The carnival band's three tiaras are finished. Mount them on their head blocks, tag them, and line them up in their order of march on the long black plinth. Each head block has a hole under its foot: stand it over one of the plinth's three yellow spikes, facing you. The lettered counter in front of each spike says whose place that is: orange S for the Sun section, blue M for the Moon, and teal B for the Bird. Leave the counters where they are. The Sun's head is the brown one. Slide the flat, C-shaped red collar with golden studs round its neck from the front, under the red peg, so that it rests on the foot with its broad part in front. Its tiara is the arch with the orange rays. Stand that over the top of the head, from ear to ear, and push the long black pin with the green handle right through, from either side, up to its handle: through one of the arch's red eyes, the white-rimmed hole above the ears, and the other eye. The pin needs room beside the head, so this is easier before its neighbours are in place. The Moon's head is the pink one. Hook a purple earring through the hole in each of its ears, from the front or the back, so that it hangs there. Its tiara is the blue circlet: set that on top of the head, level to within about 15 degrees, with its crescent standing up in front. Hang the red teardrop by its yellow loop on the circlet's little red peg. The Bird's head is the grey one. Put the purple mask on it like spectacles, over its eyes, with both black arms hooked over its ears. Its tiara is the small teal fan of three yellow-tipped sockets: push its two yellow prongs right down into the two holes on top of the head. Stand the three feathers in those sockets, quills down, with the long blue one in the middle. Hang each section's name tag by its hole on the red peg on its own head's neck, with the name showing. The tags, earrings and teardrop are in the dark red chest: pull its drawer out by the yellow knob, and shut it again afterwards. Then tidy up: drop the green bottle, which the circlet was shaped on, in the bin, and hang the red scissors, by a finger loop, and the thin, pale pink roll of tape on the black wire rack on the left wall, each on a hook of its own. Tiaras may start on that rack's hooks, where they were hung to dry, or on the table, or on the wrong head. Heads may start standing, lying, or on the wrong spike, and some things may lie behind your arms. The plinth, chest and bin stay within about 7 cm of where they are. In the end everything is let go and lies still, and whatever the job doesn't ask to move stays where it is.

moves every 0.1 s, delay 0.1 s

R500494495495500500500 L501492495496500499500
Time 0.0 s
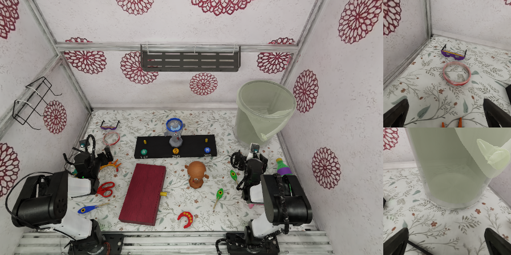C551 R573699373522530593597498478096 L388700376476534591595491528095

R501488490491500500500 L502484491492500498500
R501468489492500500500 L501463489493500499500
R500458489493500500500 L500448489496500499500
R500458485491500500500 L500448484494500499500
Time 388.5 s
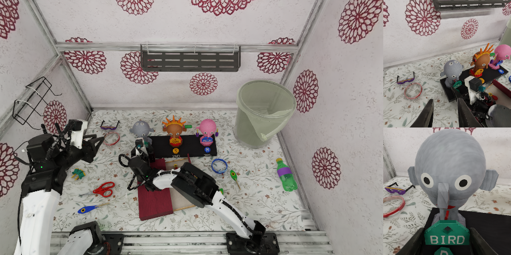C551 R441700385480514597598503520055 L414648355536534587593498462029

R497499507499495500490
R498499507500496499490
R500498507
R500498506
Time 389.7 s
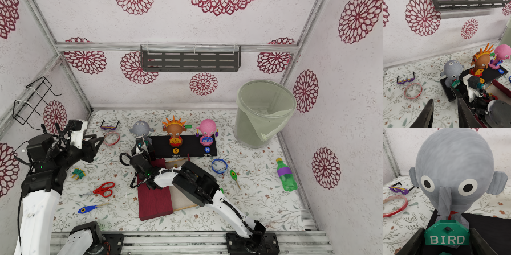C551 R441700387476515596597503524055 L414648355536534587593498462029

R500500502500499496490
R500502504500498492490
R500502506498498495490
R500503508496498498490
R500502510495499501490
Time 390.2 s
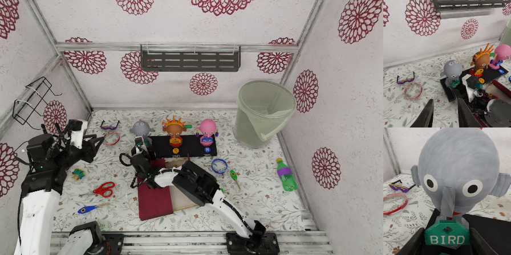C551 R441700388475516595597499526055 L414648355536534587593498462029

R500502510495499502490
R500502507496499502490
R501502505497499501490
R500500503
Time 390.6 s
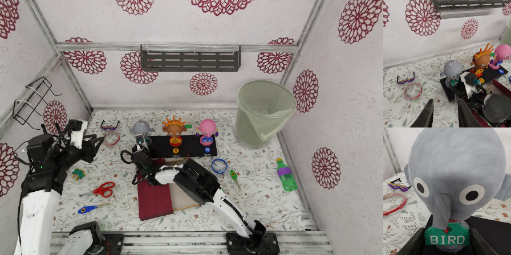C551 R441701390473519594596501527055 L414648355536534587593498462029

R500500502
hold
hold
R501499502
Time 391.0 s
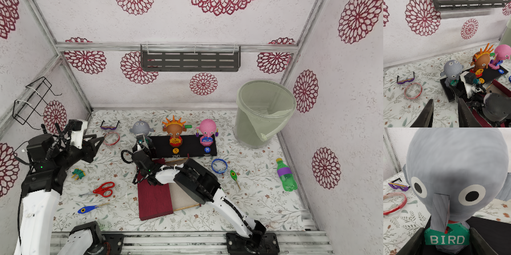C551 R441701390472519594596501528055 L414648355536534587593498462029

R501498501
R501498501
hold
hold
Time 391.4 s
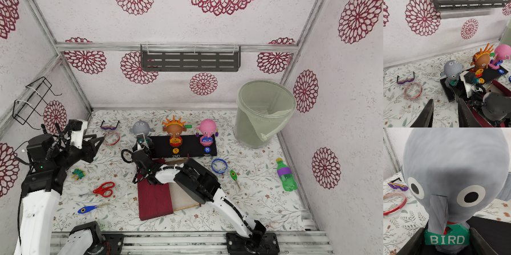C551 R441701391473520594596502528055 L414648355536534587593498462029

hold
hold
hold
R500498500500501501526
R500499500500501501526
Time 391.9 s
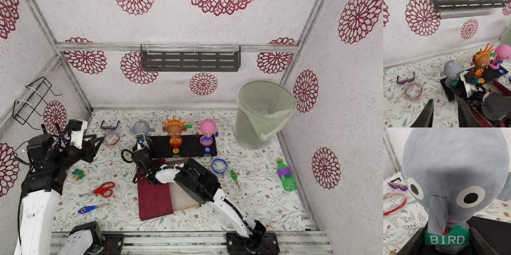C551 R441701391473520594596502527062 L414648355536534587593498462029

R500499500500500501518
hold
hold
hold
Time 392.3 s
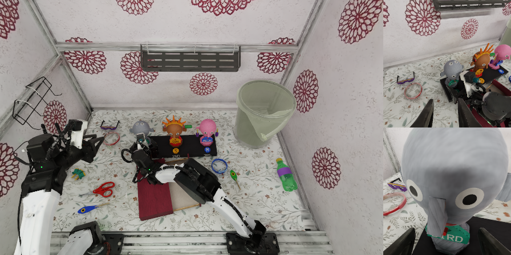C551 R441701391473520594596502527079 L414648355536534587593498462029

hold
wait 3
R501498493 L495509512496497502500
R503497487501501501500 L491518523493495503500
R504496483 L488522529491493504500
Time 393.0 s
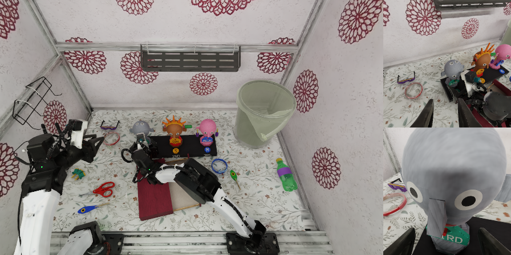C551 R442700390473520594596503527079 L414649357535536586593498464029

R506496480 L486524534491493504500
R505497476 L485521535492493504500
R506497473 L486516537494493504500
R504498480 L489507528497495504500
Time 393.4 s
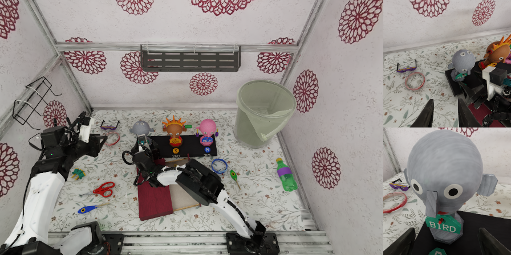C551 R444698385473520594596503527079 L410660367529550582595494470029

R512495479500499500500 L490510528497495504495
R520493476 L489513530496495503495
R527491471499499499500 L488517536494495503500
R516490477 L490515529495496503500
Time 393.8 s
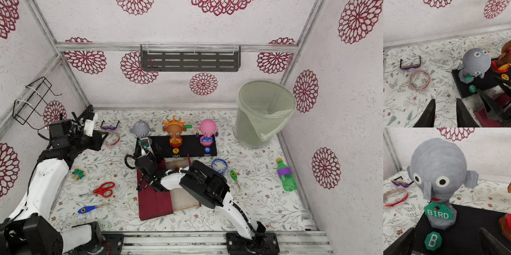C551 R451695378473521594596502527079 L407667376524557579596495474025

R518490480500498501500 L490515527495496503500
R524494482499498499500 L490514529495495503500
R533496480498498497500 L488518536493495503500
R521496485498497499500 L491516528494496502500
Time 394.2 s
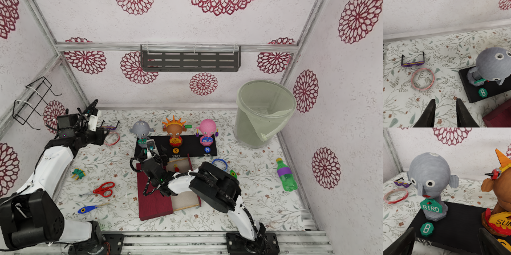C551 R459690372472522594596502528079 L404673385520563575598495478025

R520495487498497499500 L490519526493496502492
R524497489498497498500 L490520526492495503492
R534500488497497496500 L489524533490495503500
R525501492497497496500 L492522523491496502500
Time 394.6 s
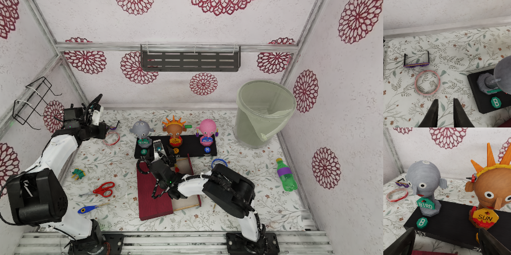C551 R468684368471522593596503529079 L401678394515568572598496483018

R524500493497496496500 L492526520490495502500
R526503492496496494500 L491527521489495502500
R535506490495495492500 L490529529488495502500
R525508493496496492500 L493526520490496501500
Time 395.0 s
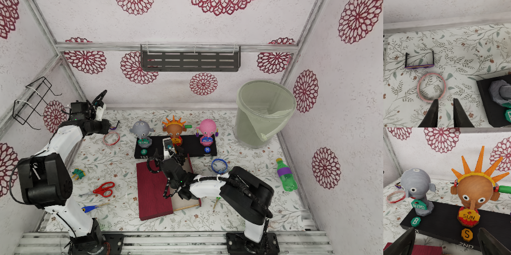C551 R478678367469522593595505530079 L398684404511574567599497487018

R524507493496496492500 L493530516489496501500
R525509493495495492500 L494531517488495502500
R534510492494495491500 L492533527488495502500
R524509494495496492500 L495529518489496502500
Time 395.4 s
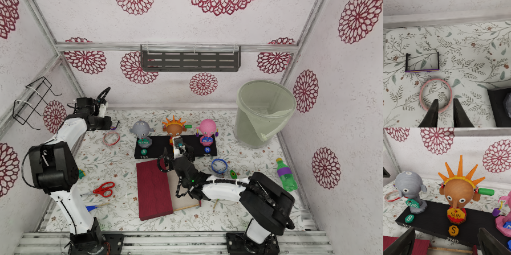C551 R488674366468523592595505531079 L395691412507579561600498491018

R522509494494495492500 L495533514488496501500
R525512493493494491500 L495534514488496502500
R534512492493494490500 L495535523489496502500
R537507492493494491500 L497537519490497502500
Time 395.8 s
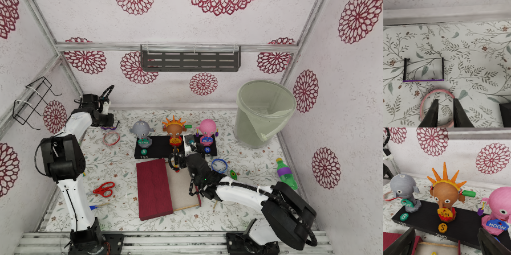C551 R499668365467524591594505532079 L393698421504582556600499494018

R533506491493493491500 L499535513491497501500
R531510491492492491500 L500528508492498501500
R530512491491492491500 L500518505494498500500
R530513490490491491500 L501512500495499500500
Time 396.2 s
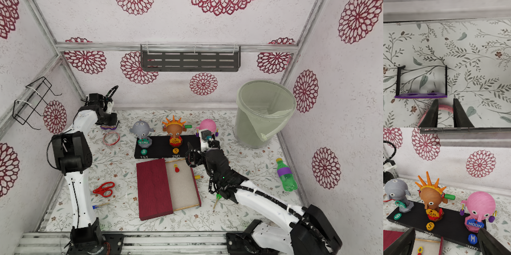C551 R512661364466524591594505534079 L393705427502585553600500496018

R528513490490491491500 L501511495495499500500
R527511490490490492500 L502511494495500500500
R525509490491490493500 L501511495496500500500
R524505491491489494500 L501511495496500500500
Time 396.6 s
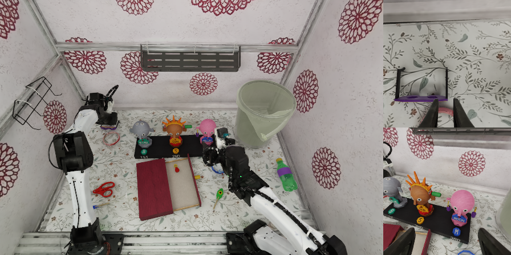C551 R527658362466528590594503534079 L393706426502585552600499496018

R523498490493489495500 L501510496496500500500
R523494490493489496500 L501509496497500500500
R522495490493488496500 L501506498
R522495490493489497500
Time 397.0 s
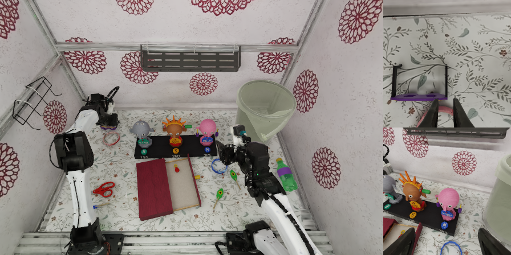C551 R540651360465529589593502535079 L393708426502587550600499497018

R519498491493489497500
R514499492494489498500
R509501493494489499500
R500505496494490499500
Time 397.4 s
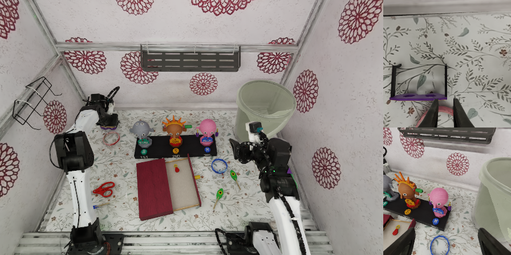C551 R550646357465530589593501537079 L393708426502587550600499496018

R499506498494492499500
R500506501495494500500
R504505502496496500500
R505505503496497500500
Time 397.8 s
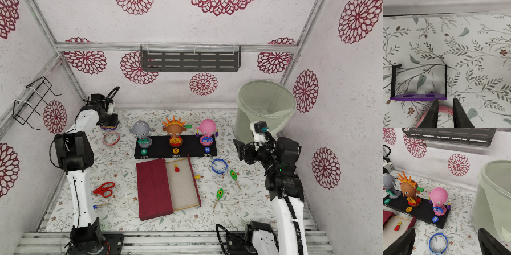C551 R552644356463530588592500539079 L393708426502587550600499496018

R503505504496497500500
R502505504496497500500
R503506505496497500500
R504506505495498500500
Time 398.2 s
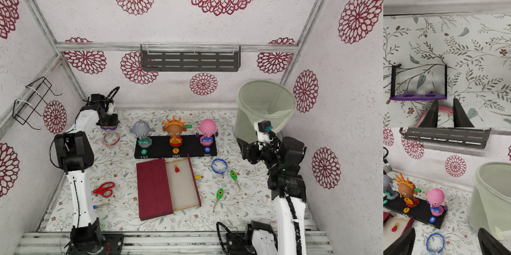C551 R555643356465530589593499537079 L393708425502587549600499496018

R502507505495497501500
R499508505495496501500
R497510505495496501500
R496511505495496501500
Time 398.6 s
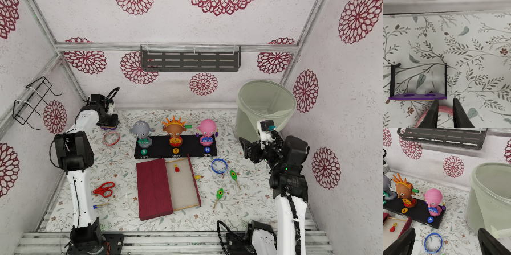C551 R556642356465530589593499537079 L393708425502587549600499496018

R497510505495496501500
R497510505495496501500
R497509504496497501500
R498505502
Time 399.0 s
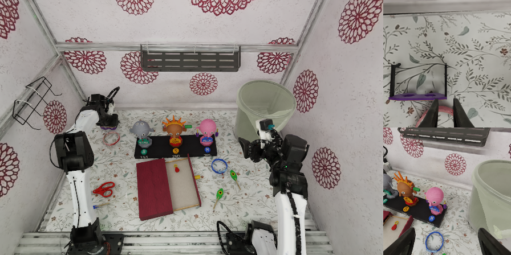C551 R556644357463533587592501539079 L393708425502587549600499496018

R498502500
hold
hold
hold
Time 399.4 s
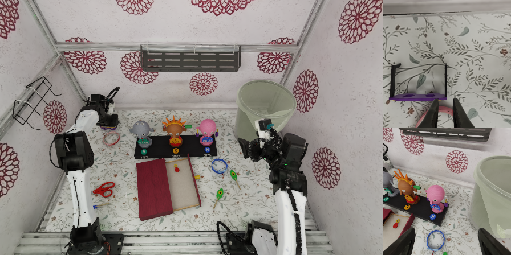C551 R556645358462534586592502539079 L393708425502587549600499496018

L500507506
L501513510
L500517513
L501518514
L501513513
L500507512
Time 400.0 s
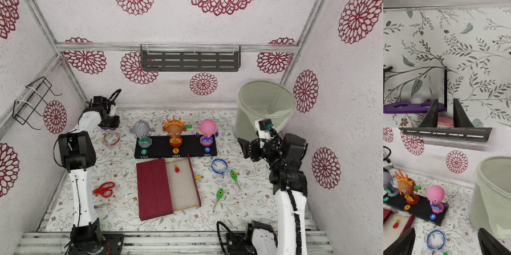C551 R555645357462534586592502539079 L393715428503588548600499496018

L500502511
L499502510
L499504510
L500506510
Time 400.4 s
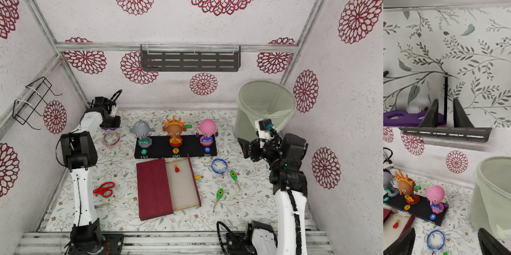C551 R555645357462534586592502539079 L393717430503587549600499496018

L500506509
L500504507
L500501506
L500499505
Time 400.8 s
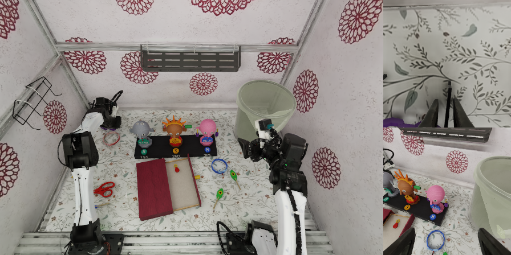C551 R555645357462534586592502539079 L393719431503587548600499496018

L499499505
L500499505
L500499505
L500499504
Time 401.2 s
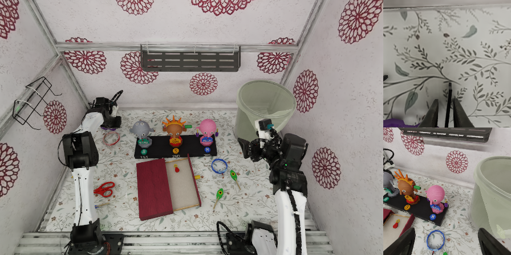C551 R555645357462534586592502539079 L393718431502587549600499496018

hold
hold
hold
hold
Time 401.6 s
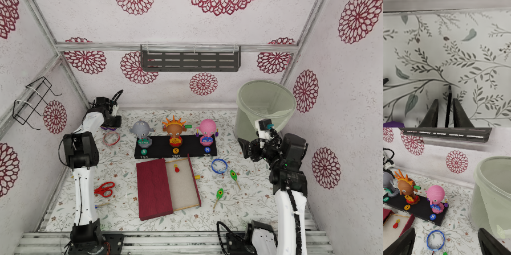C551 R555645357462534586592502539079 L393718432502587550600499496018

L499500499500499500482
L500501499500499500482
hold
hold
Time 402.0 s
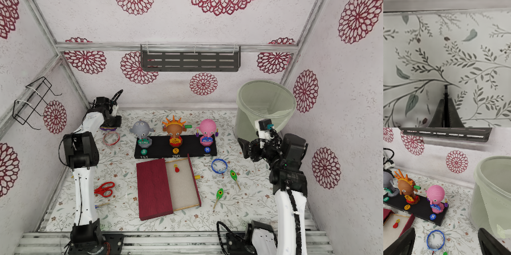C551 R555645357462534586592502539079 L393718432502587550600499497003

hold
hold
hold
L500501498
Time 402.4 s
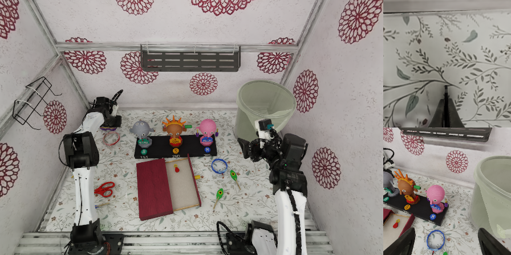C551 R555645357462534586592502539079 L393718432502586550600500497003

L500501498
L500501497
L500501497
L500501497
L500501497
L501501497
L500501497
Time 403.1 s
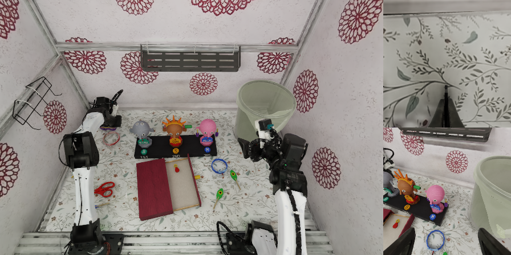C551 R556645358462534586592502539079 L393718433501586551600500497003

L500501497
L500501497
L500501497
L500501497
R488501498500503507500 L501489494497500500498
R475503495499506514500 L501477491495500499498
R464504492499507518500 L504465490496500498498
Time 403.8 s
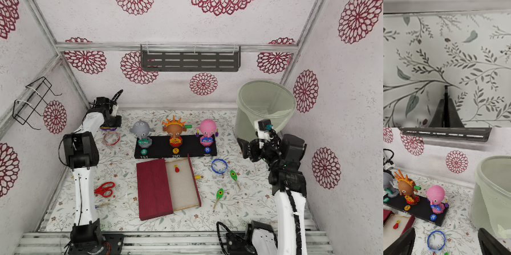C551 R551647356461533586592506540079 L393718431502588547600499497003

R464501492500510520500 L506453495501500498498
R470499495500512520500 L507449500505499498498
R473499496500513520500 L512439500508499497498
R475497497500514519500 L516427501511499496498
